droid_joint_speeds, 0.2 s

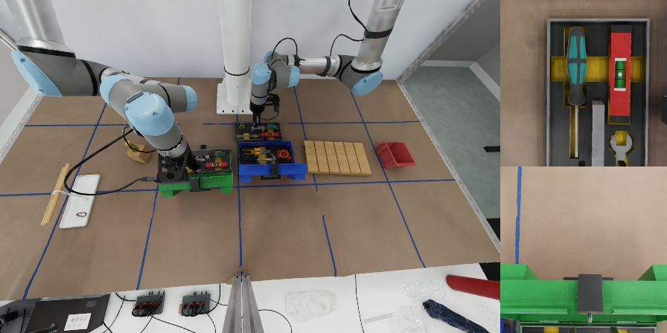R joints 53 -41 89 -108 123 45, 608 -176 239, -1 0 -100, 4 -100 0, 35. L joints -17 -123 -110 -82 -102 -169, 264 97 81, 0 0 -100, 100 0 0, 31. Camera 856 -3 807, -42 7 -91, 6 100 5

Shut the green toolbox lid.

[-0.01, 0.08, -0.44, 0.39, -0.03, 0.02, 0.40, 0.00, 0.00, 0.00, 0.00, 0.00, 0.00, 0.65]
